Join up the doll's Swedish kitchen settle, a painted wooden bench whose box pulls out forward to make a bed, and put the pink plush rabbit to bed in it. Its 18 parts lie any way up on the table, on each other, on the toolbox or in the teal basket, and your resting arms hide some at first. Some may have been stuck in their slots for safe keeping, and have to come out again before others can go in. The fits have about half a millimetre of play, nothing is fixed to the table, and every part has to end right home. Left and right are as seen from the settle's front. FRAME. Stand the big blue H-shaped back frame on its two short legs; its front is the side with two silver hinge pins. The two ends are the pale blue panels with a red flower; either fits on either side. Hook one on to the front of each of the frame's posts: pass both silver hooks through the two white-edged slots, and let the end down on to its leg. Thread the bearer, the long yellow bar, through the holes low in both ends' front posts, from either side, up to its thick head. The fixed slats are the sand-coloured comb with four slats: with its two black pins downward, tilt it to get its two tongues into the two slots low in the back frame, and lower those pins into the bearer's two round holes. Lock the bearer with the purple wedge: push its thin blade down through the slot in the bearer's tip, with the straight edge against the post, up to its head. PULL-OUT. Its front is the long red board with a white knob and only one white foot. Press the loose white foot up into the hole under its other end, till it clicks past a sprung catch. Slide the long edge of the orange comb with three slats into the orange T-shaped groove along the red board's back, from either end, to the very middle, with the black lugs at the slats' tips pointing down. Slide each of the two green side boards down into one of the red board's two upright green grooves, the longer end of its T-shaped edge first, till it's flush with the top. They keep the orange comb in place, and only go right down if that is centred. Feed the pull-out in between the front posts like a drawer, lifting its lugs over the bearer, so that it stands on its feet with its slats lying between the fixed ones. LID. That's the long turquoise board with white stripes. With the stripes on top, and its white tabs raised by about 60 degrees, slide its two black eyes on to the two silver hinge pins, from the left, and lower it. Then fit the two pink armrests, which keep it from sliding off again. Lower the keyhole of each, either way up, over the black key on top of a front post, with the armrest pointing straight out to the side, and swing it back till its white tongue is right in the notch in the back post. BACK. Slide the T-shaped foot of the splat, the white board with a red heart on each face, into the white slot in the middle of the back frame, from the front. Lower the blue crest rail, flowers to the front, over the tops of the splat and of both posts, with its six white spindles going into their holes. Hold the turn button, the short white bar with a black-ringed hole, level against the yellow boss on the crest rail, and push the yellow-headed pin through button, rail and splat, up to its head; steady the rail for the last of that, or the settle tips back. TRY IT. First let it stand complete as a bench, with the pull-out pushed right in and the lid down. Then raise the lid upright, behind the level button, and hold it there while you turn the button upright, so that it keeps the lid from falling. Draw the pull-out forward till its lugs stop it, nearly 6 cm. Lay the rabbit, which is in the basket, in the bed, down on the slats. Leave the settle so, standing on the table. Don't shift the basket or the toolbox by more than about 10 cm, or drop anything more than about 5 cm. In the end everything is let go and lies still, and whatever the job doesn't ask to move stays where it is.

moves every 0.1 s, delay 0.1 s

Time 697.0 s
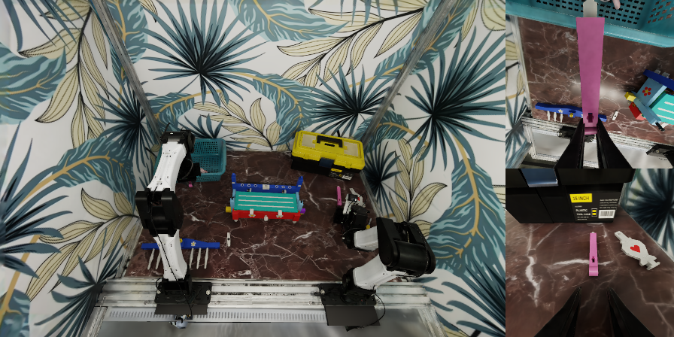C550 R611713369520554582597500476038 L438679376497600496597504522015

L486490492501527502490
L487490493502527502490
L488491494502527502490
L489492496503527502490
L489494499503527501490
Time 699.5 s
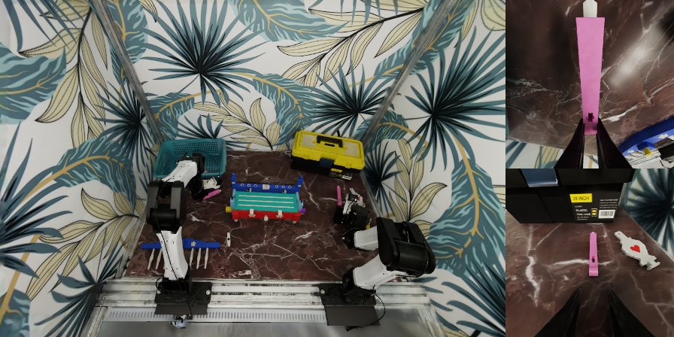C550 R611713369520554582597500476038 L441713379495600495551498414016

L506509507503502497490
L506510506503502497490
L506510506502501497490
L505507506502501497490
L504504505502500498490
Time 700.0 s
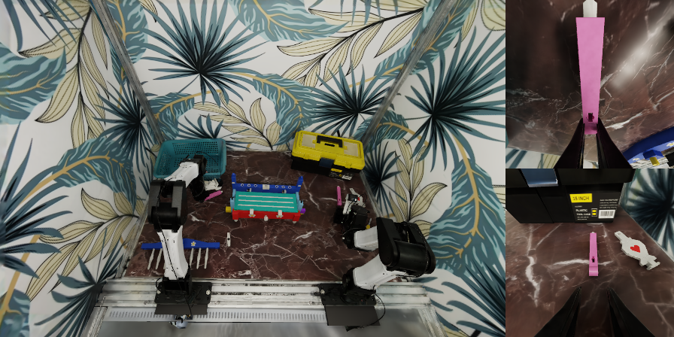C550 R611713369520554582597500476038 L442716380496600495549498413016

L504501505503500498490
L503500505502500498490
L503500504502499498490
L502500504502499498490
L502500504
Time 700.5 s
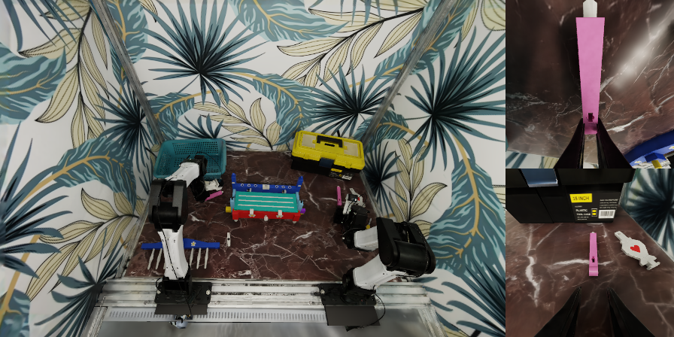C550 R611713369520554582597500476038 L442717381496600496548498412016

L501500502
hold
hold
hold
hold
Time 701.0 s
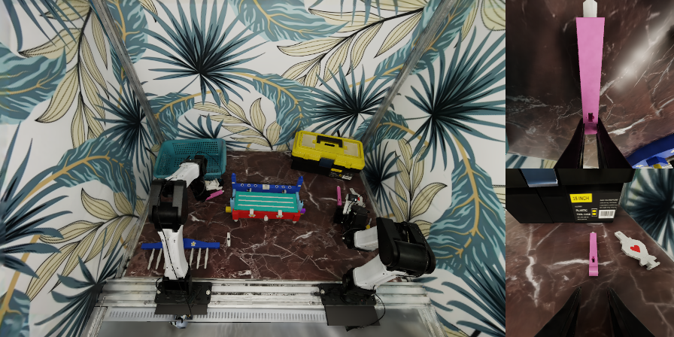C550 R611713369520554582597500476038 L443718381498600497548499412016

hold
L500501500
L500504500
L500505501
L499507501
L499509501500499501490
L499510501
L499509501
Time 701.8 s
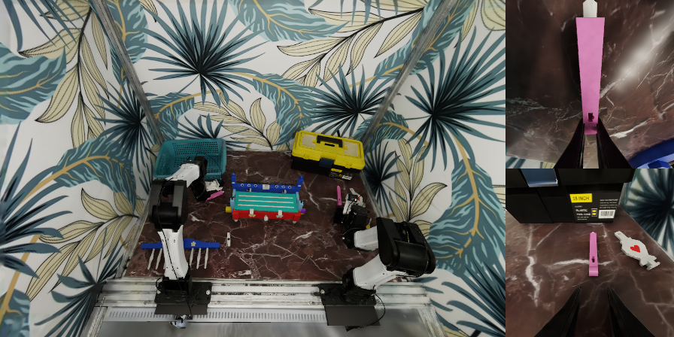C550 R611713369520554582597500476038 L443719381498600498548499412016

L498509501
L499508500
L499509499
L499509499
L498509499
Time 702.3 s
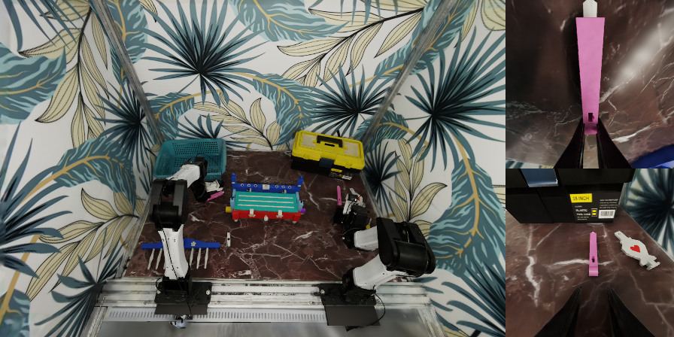C550 R611713369520554582597500476038 L443721382498600498549499413016

L498507500
L498506500
L498505500
L498504499
L499504499
L499504499
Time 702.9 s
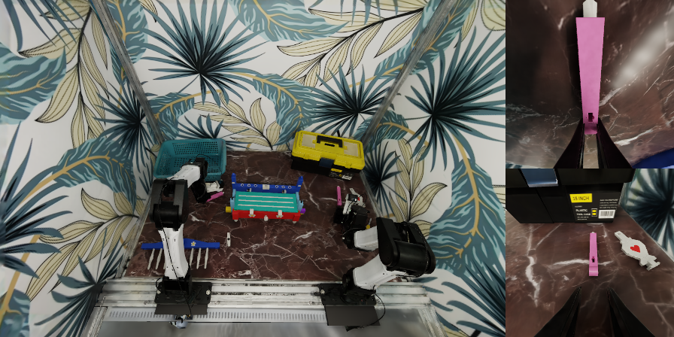C550 R611713369520554582597500476038 L443722382498600498549499413016

L499503499
L500500500500500500490
hold
L500499500
L500498500
hold
L499496501
L499493503502500500490
L499493503
L500493503
L500493503
L500493503
L501496501501500500490
L501499500500500500490
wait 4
L500499500500500500518
L500499500500500500518
L500499500500500500515
hold
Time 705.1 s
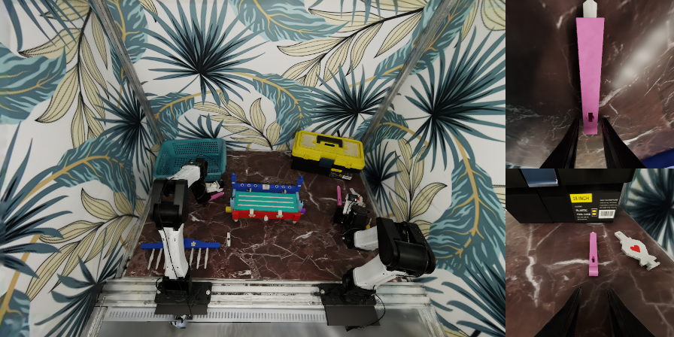C550 R611713369520554582597500476038 L443722381498600498549499413032

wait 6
L500489501
L500479501
L501471501
L501466500
L498467497501499492506
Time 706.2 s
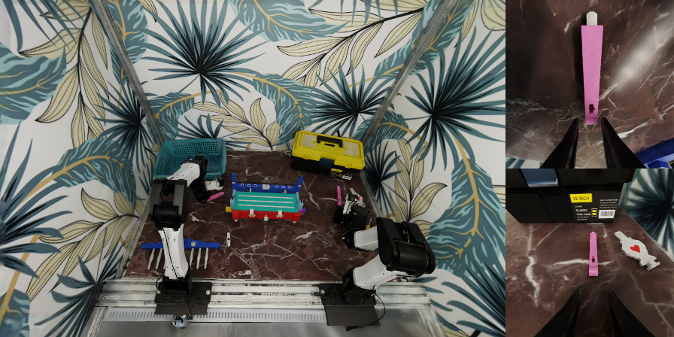C550 R611713369520554582597500476038 L443718382498600497549499413032

L495470494501499484506
L494477492502500478500
L493482492504501475500
L499487494507503473500
L505491493509504472500
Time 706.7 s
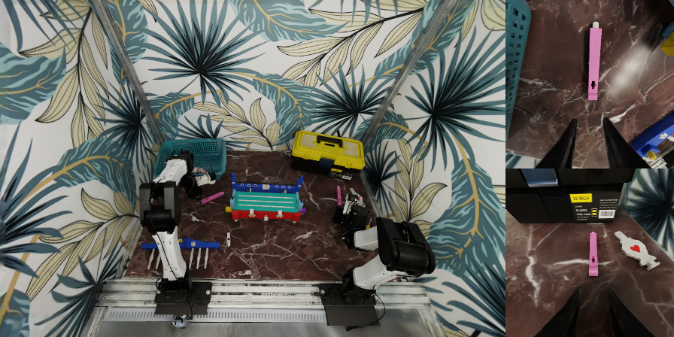C550 R611713369520554582597500476038 L439709381516599500552491415038

L506496494511504472500
L505496497514503473500
L504496501517503474500
L504495503519503474500
L503495504522502475500
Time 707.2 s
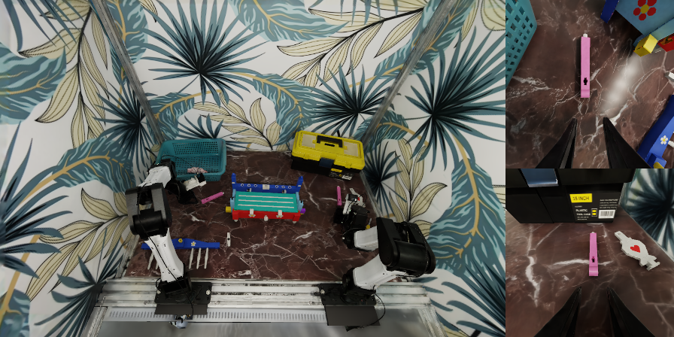C550 R611713369520554582597500476038 L436710377545589508549482415038

L503496504523501476500
L502498504525501478500
L502498506526501480500
L502496507522501485500
L503497508519501489500
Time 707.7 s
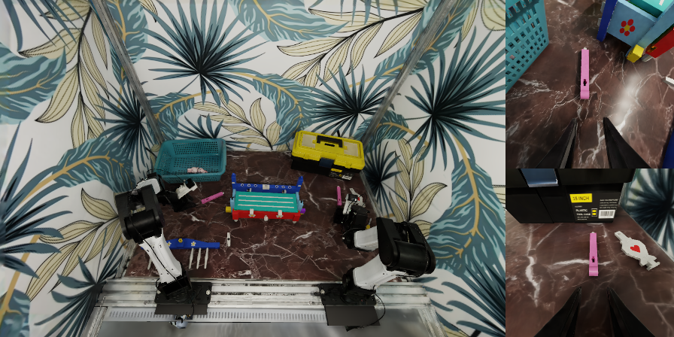C550 R611713369520554582597500476038 L435713375566571525548486413038

L503499507517501491500
L502503503515500491500
L501504502513500491500
L500505502513500491500
L501506502511500492500
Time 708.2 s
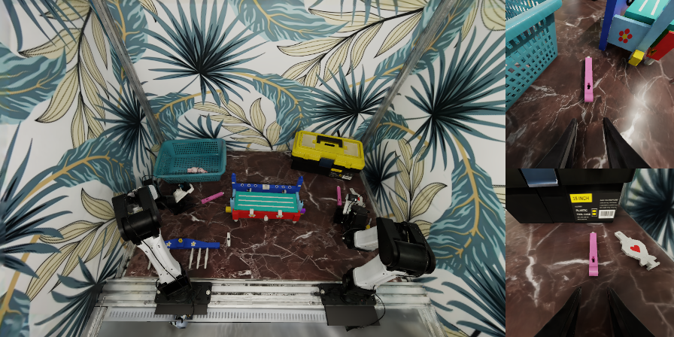C550 R611713369520554582597500476038 L434714377571561536548495413038

L503506500508501493500
L503504500505501495500
L504502500504501496500
L503502499503501496500
L504503498502501496500
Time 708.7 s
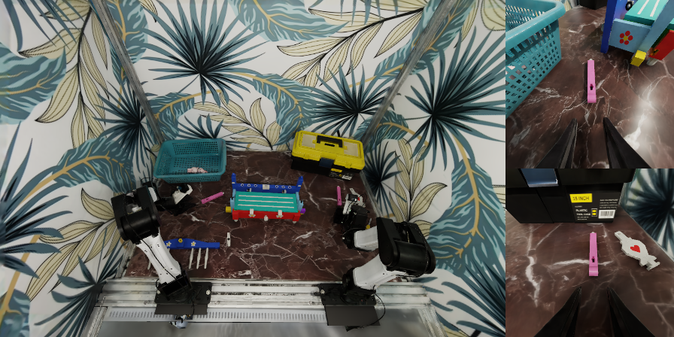C550 R611713369520554582597500476038 L434715377572556540548499412038

L504503498502501496500
L503503497501500496500
L502502498
hold
hold
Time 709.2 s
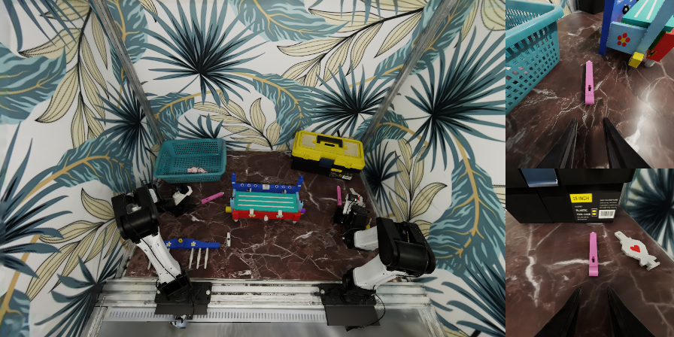C550 R611713369520554582597500476038 L435715377575553540548499412038

hold
hold
hold
L509506504500501501500
L515510507
L519512510
